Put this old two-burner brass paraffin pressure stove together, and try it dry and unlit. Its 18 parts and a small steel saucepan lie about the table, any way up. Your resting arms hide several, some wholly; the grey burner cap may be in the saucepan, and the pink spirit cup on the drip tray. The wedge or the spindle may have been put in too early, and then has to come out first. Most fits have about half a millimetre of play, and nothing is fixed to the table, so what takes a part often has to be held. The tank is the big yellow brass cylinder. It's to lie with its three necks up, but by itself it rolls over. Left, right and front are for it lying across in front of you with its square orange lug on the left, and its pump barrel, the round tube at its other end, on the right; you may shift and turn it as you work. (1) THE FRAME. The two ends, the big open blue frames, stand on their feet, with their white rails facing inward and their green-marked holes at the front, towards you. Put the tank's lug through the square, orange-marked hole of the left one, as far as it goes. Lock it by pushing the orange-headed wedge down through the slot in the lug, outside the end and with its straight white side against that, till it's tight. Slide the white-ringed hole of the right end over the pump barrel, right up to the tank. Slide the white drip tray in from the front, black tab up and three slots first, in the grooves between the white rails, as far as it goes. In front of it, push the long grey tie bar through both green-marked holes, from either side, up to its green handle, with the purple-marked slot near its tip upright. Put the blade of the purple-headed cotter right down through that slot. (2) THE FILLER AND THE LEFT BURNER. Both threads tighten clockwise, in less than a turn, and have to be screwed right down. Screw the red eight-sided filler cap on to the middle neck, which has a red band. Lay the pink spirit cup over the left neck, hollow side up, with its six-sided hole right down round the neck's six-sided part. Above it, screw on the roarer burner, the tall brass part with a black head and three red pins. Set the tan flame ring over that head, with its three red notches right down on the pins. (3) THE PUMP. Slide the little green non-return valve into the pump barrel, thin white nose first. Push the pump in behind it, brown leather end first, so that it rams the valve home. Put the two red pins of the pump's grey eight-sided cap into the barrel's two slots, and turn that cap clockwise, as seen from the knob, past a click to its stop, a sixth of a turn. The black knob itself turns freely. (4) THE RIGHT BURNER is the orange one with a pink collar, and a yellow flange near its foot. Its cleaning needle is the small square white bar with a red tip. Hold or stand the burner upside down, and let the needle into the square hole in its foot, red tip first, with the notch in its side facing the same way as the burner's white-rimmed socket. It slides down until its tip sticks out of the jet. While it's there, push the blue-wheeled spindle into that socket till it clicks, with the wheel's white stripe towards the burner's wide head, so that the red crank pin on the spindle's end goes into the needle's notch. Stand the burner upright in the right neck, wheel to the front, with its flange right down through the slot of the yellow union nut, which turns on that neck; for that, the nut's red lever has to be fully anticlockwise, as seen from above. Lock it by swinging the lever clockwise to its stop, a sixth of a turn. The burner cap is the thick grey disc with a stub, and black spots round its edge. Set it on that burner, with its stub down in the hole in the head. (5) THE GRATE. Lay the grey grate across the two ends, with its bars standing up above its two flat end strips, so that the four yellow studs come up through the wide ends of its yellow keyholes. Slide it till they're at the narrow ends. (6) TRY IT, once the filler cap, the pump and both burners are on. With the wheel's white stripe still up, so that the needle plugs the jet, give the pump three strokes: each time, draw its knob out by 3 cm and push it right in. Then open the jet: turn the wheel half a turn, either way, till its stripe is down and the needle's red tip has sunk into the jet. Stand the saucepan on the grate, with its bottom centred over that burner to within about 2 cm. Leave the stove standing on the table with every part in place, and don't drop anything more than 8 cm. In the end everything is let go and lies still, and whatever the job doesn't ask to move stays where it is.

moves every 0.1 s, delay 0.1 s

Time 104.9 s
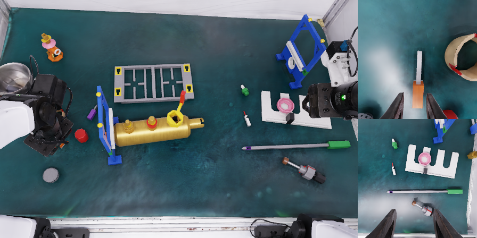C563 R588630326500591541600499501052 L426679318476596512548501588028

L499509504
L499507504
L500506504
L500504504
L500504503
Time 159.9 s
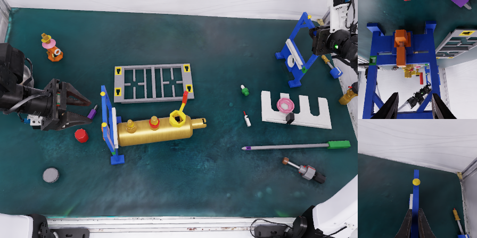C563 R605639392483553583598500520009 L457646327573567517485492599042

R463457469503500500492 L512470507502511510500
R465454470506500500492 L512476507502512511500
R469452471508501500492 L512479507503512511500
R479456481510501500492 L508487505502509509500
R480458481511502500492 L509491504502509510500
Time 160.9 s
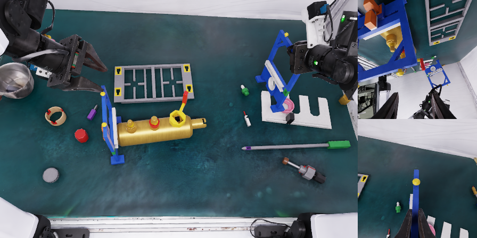C563 R582632368483562577598501521009 L468627335563577509514478597042

R475470471511502500492 L517497508506512511500
R480468479511502501492 L513499506505510509500
R482469480512503502492 L512502505504510510500
R483474479512504502492 L513504505504511511500
R477479472512503502492 L518505507505513512500
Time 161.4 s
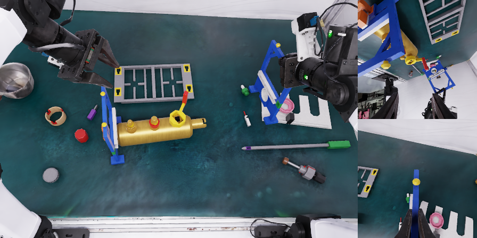C563 R574631356485563576598500520009 L474625337557582505528475593042

R482475480512502502492 L514506504504511510500
R482475484514504503492 L513509503504510510500
R480479485514505503492 L514513502504511511500
R472485480514504504492 L518515503504513512500
R480478489515504505492 L515512503504511510500
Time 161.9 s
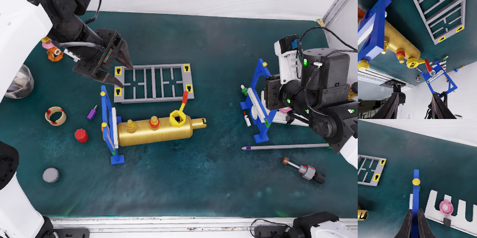C563 R564636344486564575598497521009 L481627338550587501543475587042

R479473498517506507492 L513516501503511510500
R472472503518507508492 L512520499502511511500
R461475502519506508492 L515524499502513512500
R470474505518506509492 L513520500502511510500
R487473510516507509492 L512526496500512511500
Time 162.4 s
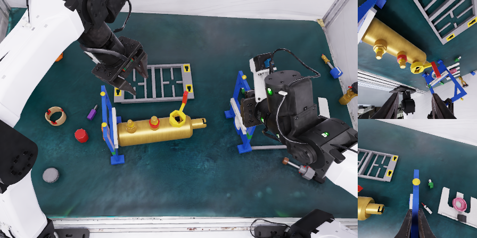C563 R551638337486561578597494522009 L488634337541591495557479580042

R499472512514507509492 L510529494500512512500
R501471512513506509492 L510532493499513513500
R499471511512504509492 L508533491498511513500
R498471511512503509492 L504531491498510512500
R497473510512502508492 L499527492498507510500
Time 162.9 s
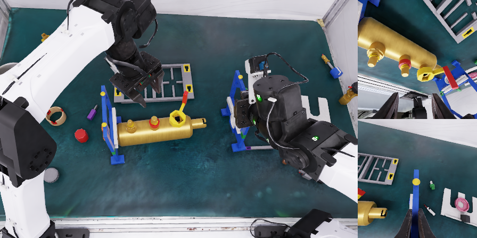C563 R550638337489558580598495517009 L493643333530595487569488572042

R497475509511501507492 L498522495499506509500
R497479507509501506492 L499519497499506507500
R498486505506500504492 L500518498500506507500
R498493503503500502492 L500517497500505506500
R499497501 L500517497500505506500
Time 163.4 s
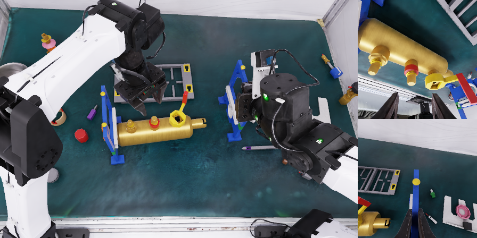C563 R549632340487550586599499515009 L493649331523596482573495568042

L501516497500505506500
L501515499500504506500
L500513499500504505500
L499511500500503505500
L499509501501503504500
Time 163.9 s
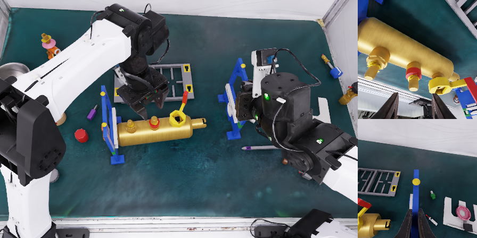C563 R549631340487549586599500515009 L494652329520596481575498566042

L499508501501503504500
L499508501501502504500
L499508501501502504500
L499507501500502503500
L499505501
L499502501
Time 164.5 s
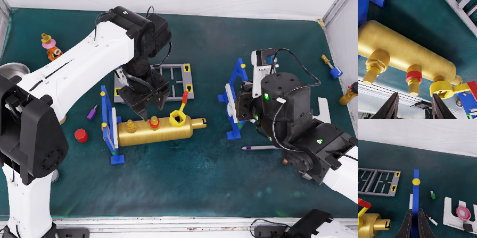C563 R549631340487549586599500515009 L494654329517597480576499565042

hold
L500498500
L500498500
L500498500
L500498500
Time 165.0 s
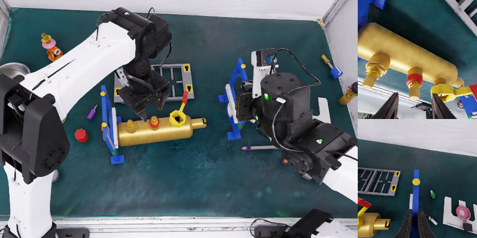C563 R549631340487549586599500515009 L493654329516597480577500564042

L500498500
L501498500
L501498500
L500498500
L502506498
L503513496
L503516495500500501500
L504514495
L505510498
L503510499
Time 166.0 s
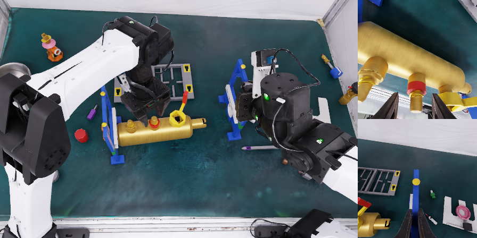C563 R549631340487550586599500515009 L494659327515596478578502563042

L502508499
L503507500
L503506499
L503504500
L502503499
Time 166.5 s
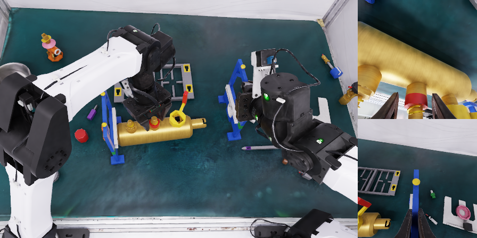C563 R549631340487550586599500515009 L495664327515596478578502563042

L501501500
hold
L501498500
L501497500
L500497499
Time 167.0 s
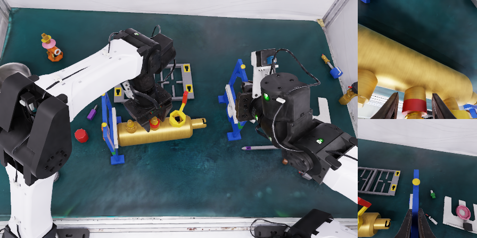C563 R549631340487550586599500515009 L495665327515597479578502563042

L500497499
L500496500501500500493
L500496501501500500493
L500498501
L500498500
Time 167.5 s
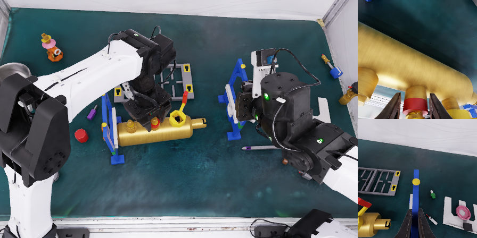C563 R549631340487549586599500515009 L495665326515597480577502564035

L500498500
L501498500
L500499500500500499464
L500499500500500500464
L500499500500500500472
L500499500500500500472
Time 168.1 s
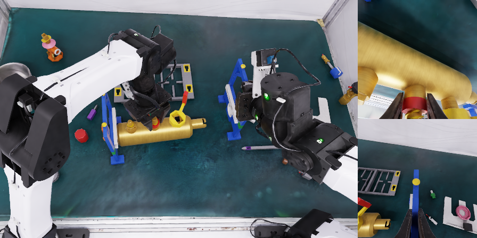C563 R549631340487549586599500515009 L495665326515597480577501564028

L500499500500500500472
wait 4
R490505500 L499494501500501499490
R482509499 L498490502
R478512499 L498487503
R484510501 L499487502
R490507502501503501492 L500490500
R492505502502504501492 L499494498
R491506501501503501492 L499495497
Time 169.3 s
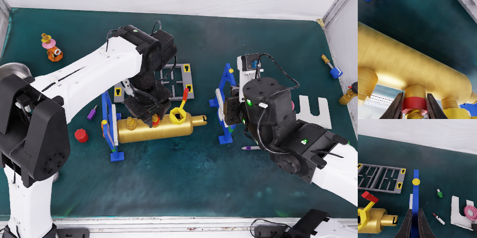C563 R543634339485551585598499518009 L495663328515597482577500563028

R491507500501503501492 L499495498
R493507501501503500492 L500496498
R493507501501503500492 L500497499
R493507501501503500492
R494507501501503500492
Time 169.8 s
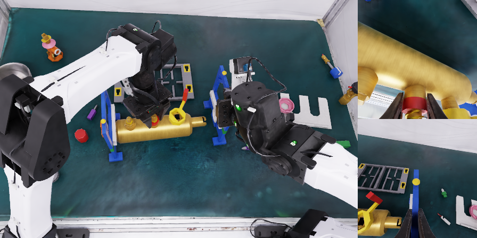C563 R539636338485551585598500517009 L495662327514597481578501562028

R496505501501503500492
R499503502501503500492
R500503502
R501502502
R500503502
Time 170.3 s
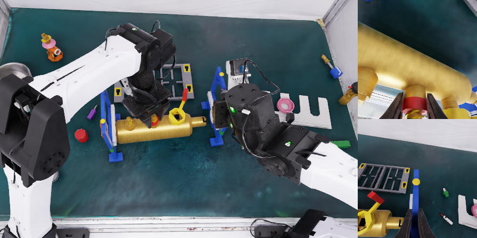C563 R538637338486550585599500517009 L495662327515597480578501563028

R500503502
R500503501
hold
hold
R501502500
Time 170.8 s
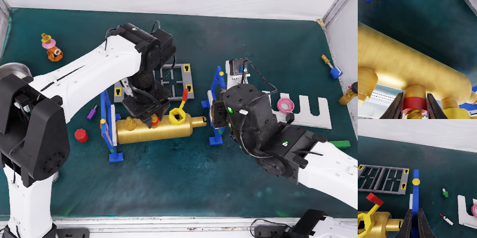C563 R537637338487549586599500515009 L495662327515597480578501563028

R501503499
R500503499
R500503499
R498504497
R496504495
R494505494
R495505494499500498492
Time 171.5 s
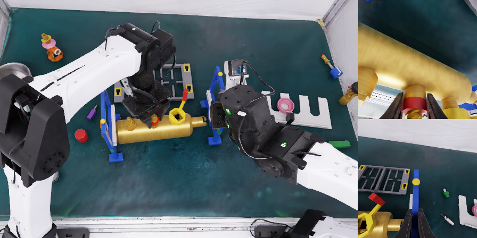C563 R536637338487549586599500515009 L495662327515597480578501563028

R496506494
R496505494499501497492
R498504495499501498492
R499504496498502498492
R499503496498502498492
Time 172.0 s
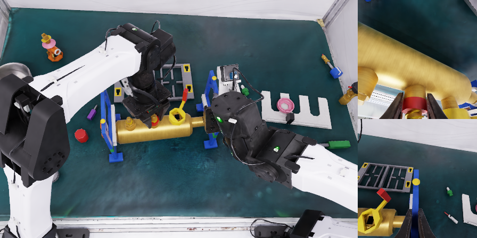C563 R533638335487549586599499516009 L495662327515597480578501563028

R499503496498502497492
R500501497
R501498499
R502497500
R502497500
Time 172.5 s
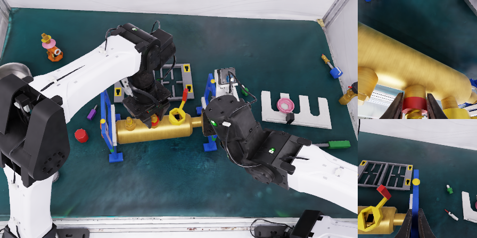C563 R533640334488550586599498515009 L495662327515597480578501563028

R502497500
R502498500
hold
hold
hold
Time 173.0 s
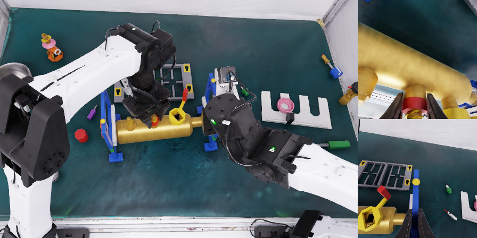C563 R533639334489551585599497514009 L495662327515597480578501563028

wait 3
R501497500501499502492
R503495500501499503492
R503495500501499503492
R501496499501498503492
R500498499501498502492
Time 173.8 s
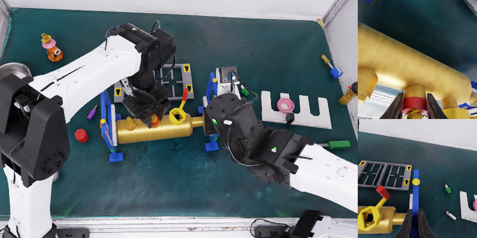C563 R533638334489551586599497514009 L495662327515597480578501563028

hold
hold
R498500499500498502492
R496501499
R495502499
R495503499
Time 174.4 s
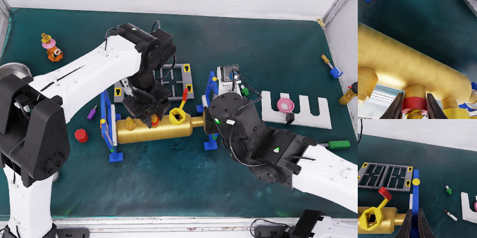C563 R533637334488550586599499515009 L495662327515597480578501563028

R495503498500499501492
R494504499
R494504499
R495504499
R495504499
R495504499
R495504499
R495504499
R495504499
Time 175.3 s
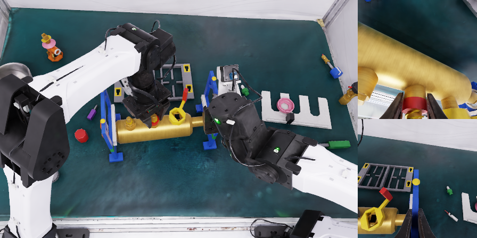C563 R533637334487549586599500515009 L495661327515597480578501563028

R496503499
hold
hold
R502502500
R502501500
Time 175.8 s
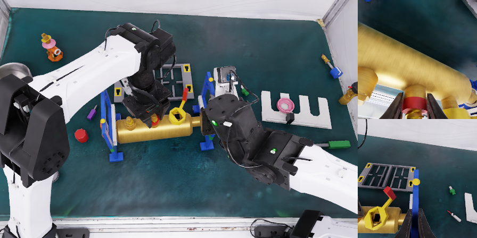C563 R531638334486549586599501516009 L495661327515597480578500563028

R502501500
R502501500
R502501500
R502501500
R502501500
R502501500
R498501500500500500492 L502500500500500499490
R495501499499499501492 L504500501500500498490
R491501498499498501492 L506500501500500497490
R488500497499497502492 L508499501500499496490
R484500496499496502492 L510499501501499495490
R482499496499496503492 L512498502501499494490
R482497497499496502492 L512498502501499494490
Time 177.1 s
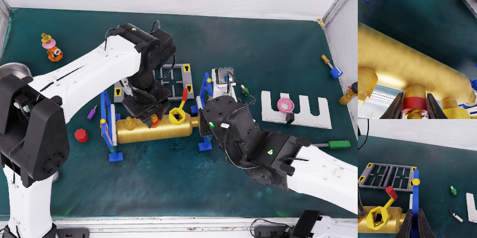C563 R530638334485549586599501516009 L495662327515597480578501563028

R482494497500497501492 L513496503501499494490
R485494498 L512496503501499494490
R486493498500498500492 L511496503501500494490
R488493499499498499492 L511496503501500495490
R489493499 L511496502501500495490
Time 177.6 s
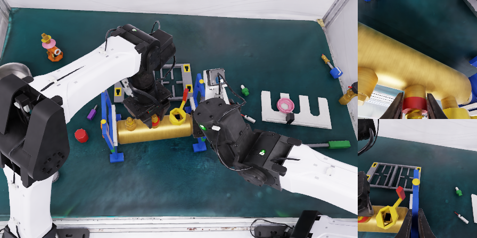C563 R525638333483549586598501519009 L495662327516597480578500563028

R492494499500500497492 L506497501501500497490
R493494498500501496492 L500498501500500499490
R494495498 L499498501
R495495499 L500498500
R497495499 L500498500
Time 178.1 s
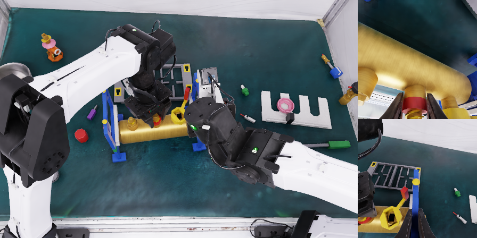C563 R524638333486549586598497518009 L496662327518596480578498563028

R497495499 L500498500
R496495499 L500498500
R496496499
R496496499 L499498500
R497497499 L499499501
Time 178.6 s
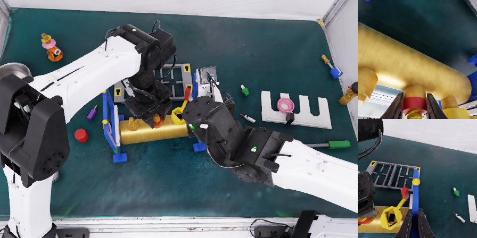C563 R523637333487550586598495517009 L497662327519596480578498563028

R497497500 L499499501
R498497500 L499499502
R498497500 L499499502
R498497500
R498498500
R498498500
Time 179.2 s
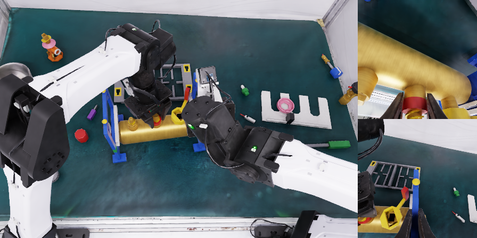C563 R523637333487550586598495517009 L496661327518596480578498563028

R498498500
R498498500
R498498500
R498498500
R498498500
R498498500
R498498500
R498498500
R498501500 L500503501
R499503500 L500505500
R499504500 L500506500
R499505500 L500508500
R499506500 L501508500
R500506500 L501508500
R500506500 L501508500
R500506500 L501508500
R500506500 L501508500
R500506500 L501508500
